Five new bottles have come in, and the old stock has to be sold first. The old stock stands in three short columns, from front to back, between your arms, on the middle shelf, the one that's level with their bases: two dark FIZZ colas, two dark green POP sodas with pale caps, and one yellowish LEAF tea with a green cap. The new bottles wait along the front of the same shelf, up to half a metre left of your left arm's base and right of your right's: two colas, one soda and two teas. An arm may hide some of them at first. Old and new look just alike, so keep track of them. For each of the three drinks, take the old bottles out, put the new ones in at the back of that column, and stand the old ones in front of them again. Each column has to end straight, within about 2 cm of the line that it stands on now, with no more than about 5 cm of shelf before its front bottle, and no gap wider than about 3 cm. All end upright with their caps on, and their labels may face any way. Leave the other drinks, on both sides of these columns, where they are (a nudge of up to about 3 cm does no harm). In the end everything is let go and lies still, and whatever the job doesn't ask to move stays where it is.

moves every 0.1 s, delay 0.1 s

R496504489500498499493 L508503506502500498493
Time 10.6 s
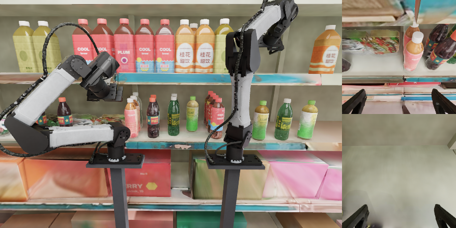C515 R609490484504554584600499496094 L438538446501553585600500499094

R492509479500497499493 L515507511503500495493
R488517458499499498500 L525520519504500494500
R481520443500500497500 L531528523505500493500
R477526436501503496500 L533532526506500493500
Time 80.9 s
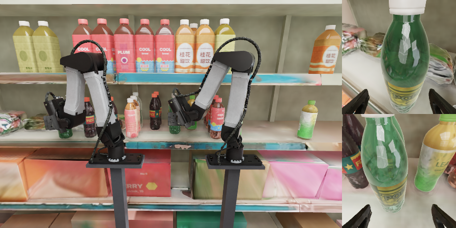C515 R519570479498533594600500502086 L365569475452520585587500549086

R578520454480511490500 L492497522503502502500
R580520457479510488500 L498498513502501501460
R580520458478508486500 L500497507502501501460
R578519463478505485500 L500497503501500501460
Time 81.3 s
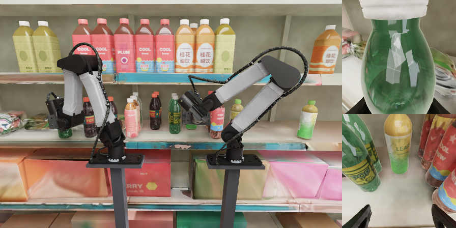C515 R537569468506547588600501493086 L364569480453518587588500547064

R575516468478503484500 L500497503501500500460
R573510474481505486500 L500493503502500502460
R568504478484505488500 L499489504503500503460
R556497487490505491500 L497472505504501508490
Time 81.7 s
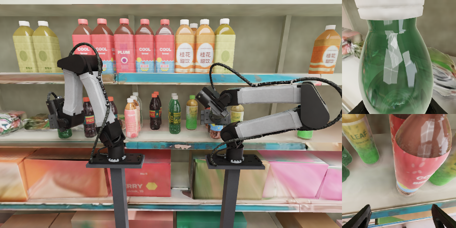C515 R561569461519558579598496480086 L364569480453518587588500547063

R542490496497504494500 L496455506505502513490
R531488507502500493500 L507456495502501510490
R527484517507499493500 L518458483499499508490
R538478525512501491500 L535461468496497506490
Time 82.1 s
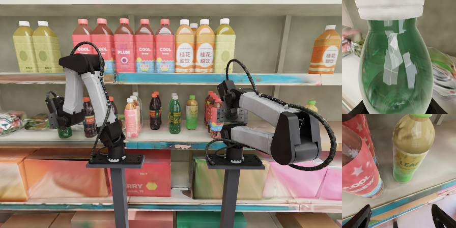C515 R580565459537558573592491461086 L365567479453521586588499548063

R546477531515501489500 L545470457494494503490
R560476531516503487500 L551481457492492500490
R568473531518502485500 L553489463492491498490
R574470529519501484500 L552496473492490497490
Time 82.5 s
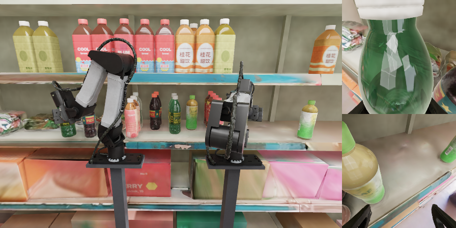C515 R603564462555551566581488442086 L381560464445529578582501557063

R579467527520501483500 L550501478493488495490
R580467524521501484500 L549501485494486495490
R582466520521502484500 L549499492495486496490
R583461518522502484500 L548493497499488496490
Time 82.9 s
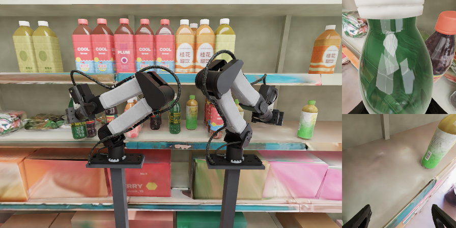C515 R629570463562548562573493433086 L399560459439537570577504564063

R584456517522502482500 L543489496502488497490
R575460515520502483500 L536486495504489496490
R564470511516501487500 L530476494508489497490
R547479508512501491500 L523466493512488498490
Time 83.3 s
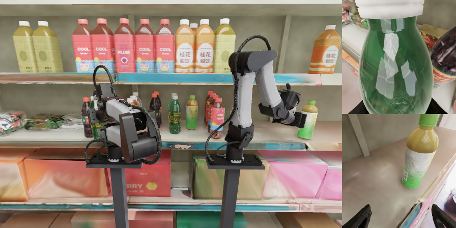C515 R655567465570533563568495427086 L420566462448549570582503558063

R537487505508501494500 L520462494516489498490
R519490504506500496500 L519465494518491497490
R508492504504499497500 L518470494517492495490
R501491503504498498500 L520473494517496495490
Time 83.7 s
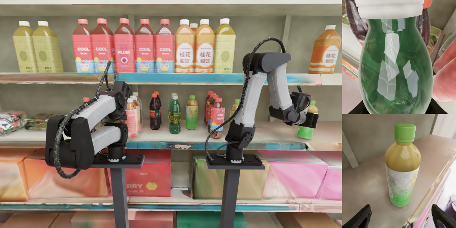C515 R665566465573528562566496425086 L435564461459550576588500548063

R499491504503498498500 L521472496518500494490
R499493503503498498500 L530468502522505493490
R499493504503499498500 L537465508525508490490
R499494503503499499500 L550464515527510492490
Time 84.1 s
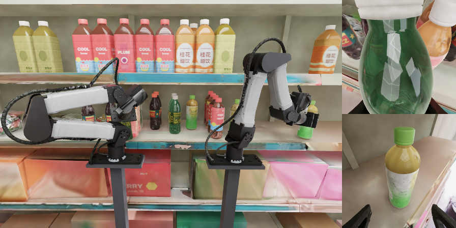C515 R665565465573526563566496425086 L451563460479550584596495527063

R499497502 L561463521528512492490
L564462525530509493490
L566463527530507492490
L560466525528505493490
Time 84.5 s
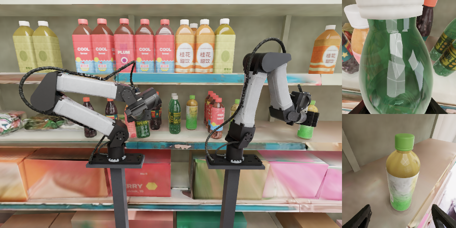C515 R665564466573524564566497425086 L472561465498538592599490506063

L557466523526504492490
L554463521524504489490
L552462520522504487490
L548465519520504487490
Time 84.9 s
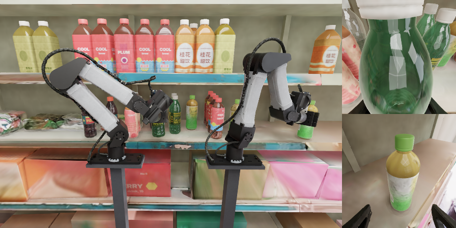C515 R665564466573524564566497425086 L491562470508526596600495493063

L546467519519504487490
L539476518516504489490
L532481518513504490490
L524480518511503490490
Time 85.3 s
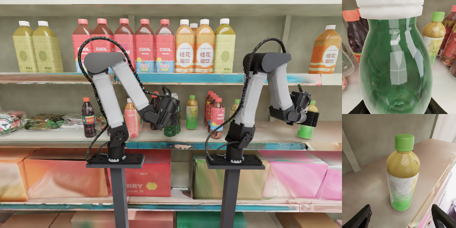C515 R665564466573524564566497425086 L504565474515519597599502484063

L521478518510501490490
L515476514509499488490
L510476509508497486490
L505481505506498488490
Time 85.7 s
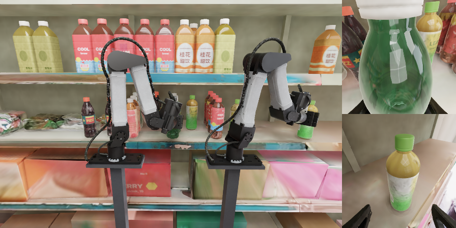C515 R665564466573524564566497425086 L507568478516517597598506482063

L502488503504498491490
L500496501501499494524
L499502500500499496524
L499501500500500496521
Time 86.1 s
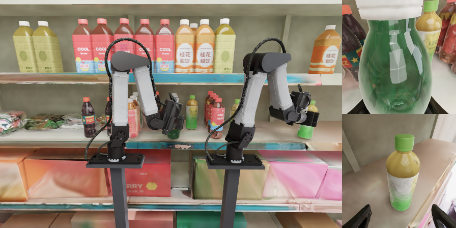C515 R665564466573524564566497425086 L508568478516517597598505483085

L498502500
L498501500
L498502500
L498502499
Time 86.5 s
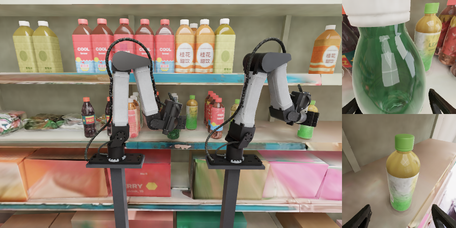C515 R665564466573524564566497425086 L508568478516516597598504483086

L498502499
L498503499
L497503499
L497503499
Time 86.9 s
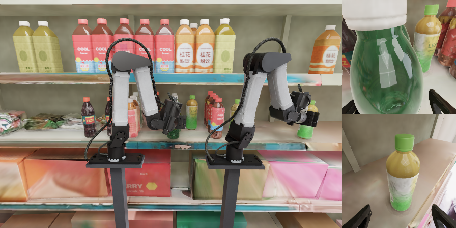C515 R665564466573524564566497425086 L508568478517516597598502483086

L498502499
hold
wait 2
L491507490496499503500
L483514479493499506500
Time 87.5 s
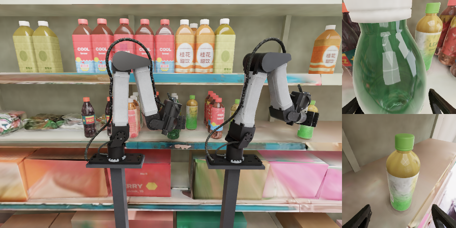C515 R665564466573524564566497425086 L507569478516517597598502483086

L476516469490502508500
L473516463488505509500
L465517468486506511500
L458518474484506513500
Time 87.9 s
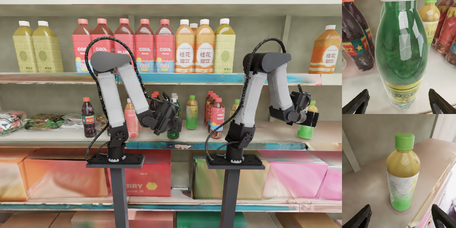C515 R665564466573524564566497425086 L501570468523526594597501476086

L453522481481507517500
L451525483478509520500
L446523485476509518500
L443522482474510517500
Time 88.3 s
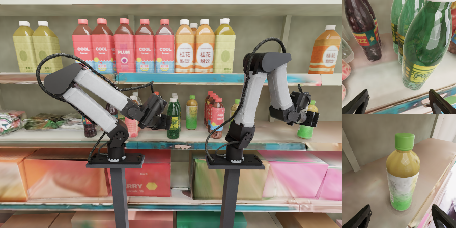C515 R665564466573524564566497425086 L488569465526540588596499472086

L447512482478509512500
L454501482482509508500
L466494486489509506500
L476488491495510504500
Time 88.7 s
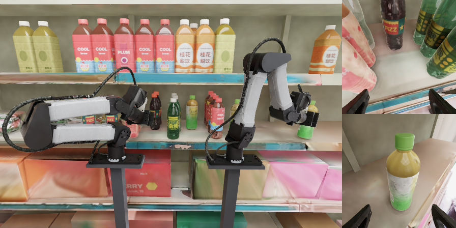C515 R665564466573524564566497425086 L467567466520552583598496479086

L486487496500513503500
L491482501505514502500
L491478504511514503500
L492475506515516504500
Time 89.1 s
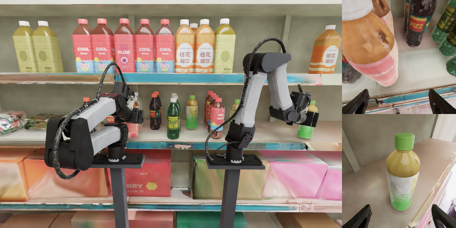C515 R665564466573524564566497425086 L456567467515555582599498484086

L487472507520515506500
L481471509523513508500
L476475508524512510500
L472479507524511511500
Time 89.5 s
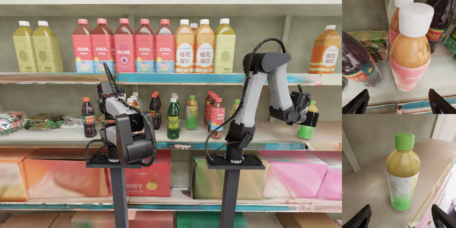C515 R665564466573524564566497425086 L443563469509543590599503489086

L467482504523508510500
L465483502523507509500
L471490499517503505500
L477498496511500500500
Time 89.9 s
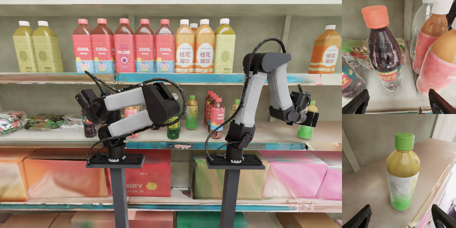C515 R665564466573524564566497425086 L427564468503530595600500496086

L490495498508501503500
L498492500506503504500
L503491502505504505500
L504492502504504504500
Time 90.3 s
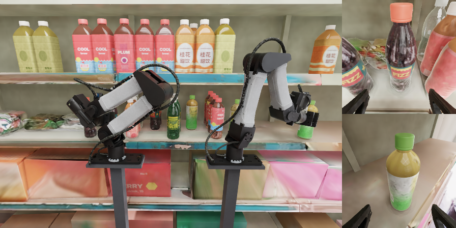C515 R665564466573524564566497425086 L424564468502526596600500498086

L504494501504504503500
L504495501503504503500
L504496501502503502500
L503498501
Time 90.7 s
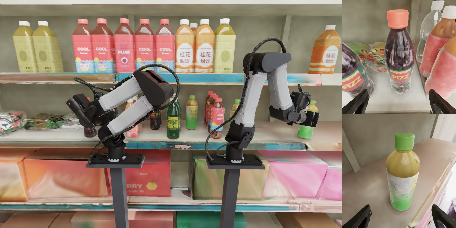C515 R665564466573524564566497425086 L425563468503524597600502496086

L502499500
hold
hold
hold
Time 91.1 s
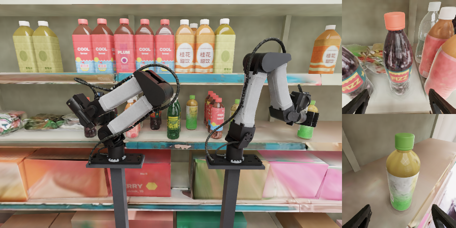C515 R665564466573524564566497425086 L425562468504523597600503495086

hold
hold
R510500505503500498500 L495497505502501502500
R519501510506501497500 L489493511504502504500
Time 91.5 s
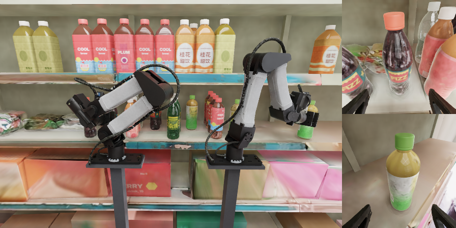C515 R665565466573524564566497425086 L425562468504523597600504495086

R529504518506501497500 L487495516505504504500
R535499525507501496500 L488498518505505503500
R534493530506500494500 L489499519504503503500
R531493531505500495500 L490498520505502504500
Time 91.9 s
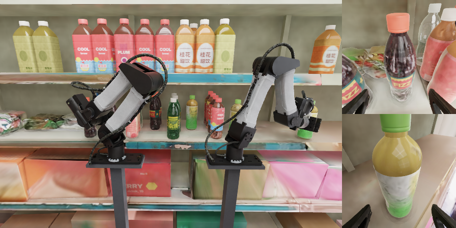C515 R674571471573524564566501425086 L423564473511521597599501488086

R522492526504499496500 L490497521505501504500
R517491521504499496500 L489497521504499504500
R510490514503499496460 L489495522505497505500
R506491510502500497460 L491495523505496505500
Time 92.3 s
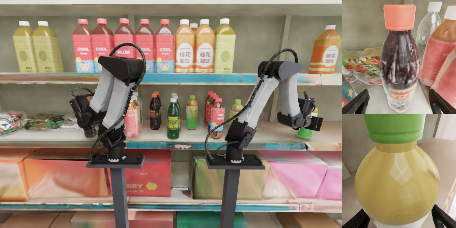C515 R680572477572521566567501426067 L424566479517518597598500482086

R504491507502500497460 L493498522504495504500
R504491506502500497460 L494497522504495503500
R505484507503500495460 L497500517503497502500
R506478508504499494460 L501503513501498501500
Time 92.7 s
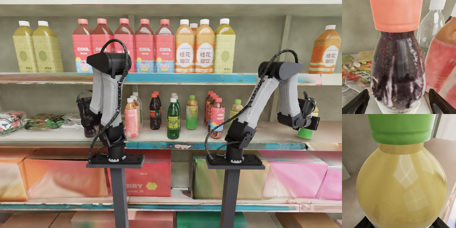C515 R680572477573521565567500426062 L426568486520517596598499480086

R507453508506499487490 L498501507501497502460
R509428508509499481490 L496498505501497502460
R495428503507500482490 L494499502501496501460
R481427497506501482490 L495499502501497501460
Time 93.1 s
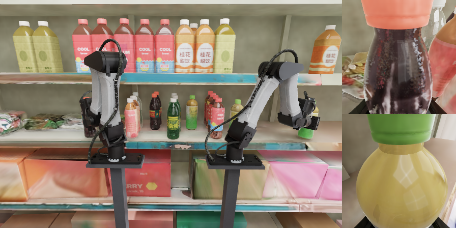C515 R680572477573522565567501425062 L426569487520517596598499479062

R457430490503501485490 L496498502501497501460
R442432486502501486490 L496498502501498501460
R433441485500501489490 L494487503502497503490
R432451485500502490490 L491477505503496504490
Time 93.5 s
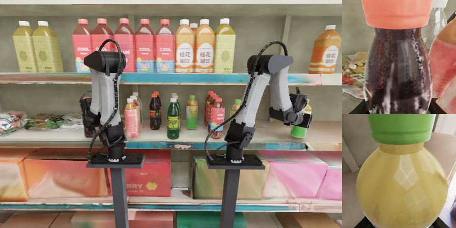C515 R661568471573530562565499424062 L426569487520517596598498480062

R431462483499503494490 L486477502500489503490
R431472482498504497490 L481476501497484503490
R433476481497505498490 L480480493492477503490
R437478480498507499490 L481485485487472502490
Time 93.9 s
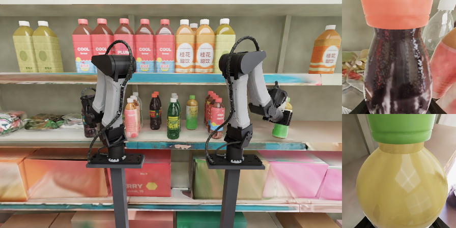C515 R634566466570539560566496425062 L425566485508524597600497492062

R441482476498508500490 L482488474485466503490
R443486471498510501490 L482491466483462502490
R446488467500510502490 L486487458485459502490
R448489464501510503490 L489480453488458502490
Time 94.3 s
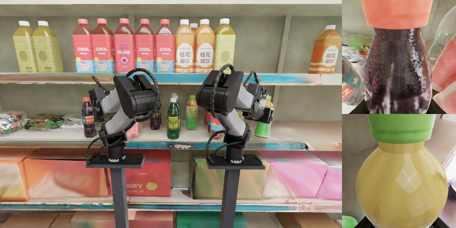C515 R610564462568544559568493427062 L425567476481540589598501520062

R455489467504508504490 L496471455495463502490
R463483470507507504490 L498463459502467501490
R471476476509505505490 L500464467506473499490
R475469481514504505490 L501464473510477497490
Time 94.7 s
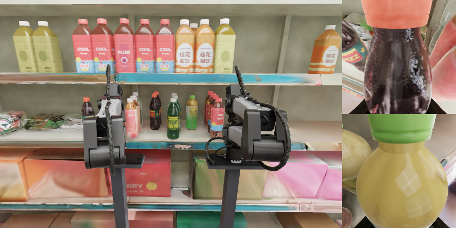C515 R588568457557552564577493437062 L435566465469552580594506532062

R477467486516501506490 L500463481514481496490
R477470490515498506490 L500462487517484494490
R476470494515494506490 L504461494519488493490
R473467498516490506490 L510461500521492491490
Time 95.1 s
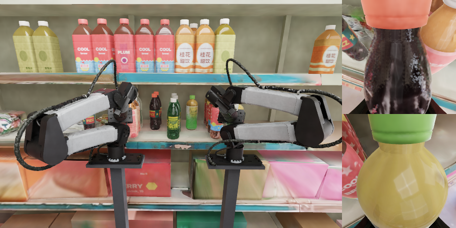C515 R572567454539557572589498454063 L444566460475556579596504528062

R459465506519486507490 L528458510524499489490
R446463512522484509490 L542456519528503487490
R439464521525485506490 L551454528530504489490
R435464527527486504490 L558452535532503489490
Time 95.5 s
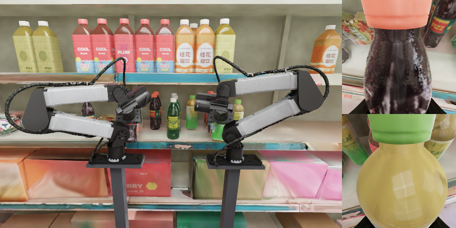C515 R555565455518555581597503477063 L460564460493552585600498509062

R441462535529491504490 L552453541533500490490
R449461539529494502490 L547456543531499491490
R461461542528498503490 L536452544531498489490
R469458543527500505490 L529445546532496486490
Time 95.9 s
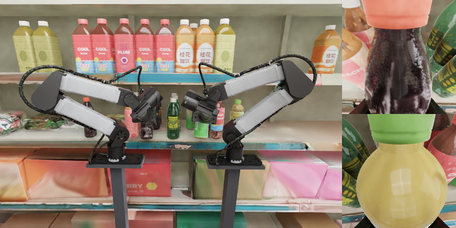C515 R538564464506545589599506490062 L476563469501539592600497500062

R475453544528500507490 L521443546532497485490
R478448544528499511490 L519442546532498484490
R482447544528498512490 L513447546531499484490
R483446544529496514490 L510450546531500484490
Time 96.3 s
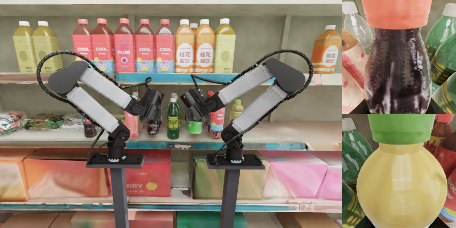C515 R533563476505531595600503494062 L481562480502526596600499499062

R486450542528495513490 L506458543528500485490
R488452541528494514490 L504465540525500487490
R491458538526494513490 L501466535523500487490
R491461535524494512490 L500463530521499487490
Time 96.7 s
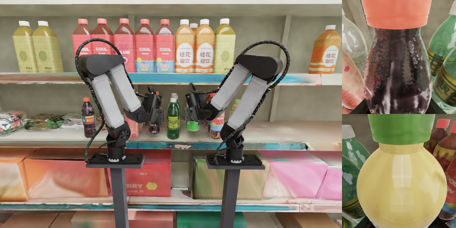C515 R533565487503523597600500497063 L481568490502522597600502498062

R492460529522495512490 L500457520521498485490
R493457525521496513490 L499461513519496486490
R495456518520499514490 L499470509515496489490
R497459513518502515490 L498479506511496492490
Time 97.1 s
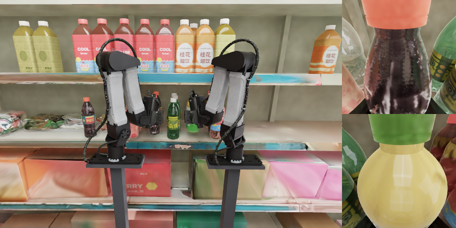C515 R534570494500521598600498500063 L481568494503518598600500497062

R497467509514501512490 L496490503505497496526
R497475507511501509490 L494502500501497500526
R498486504507500505525 L494502500500497500523
R499495502503500502525 L494503500
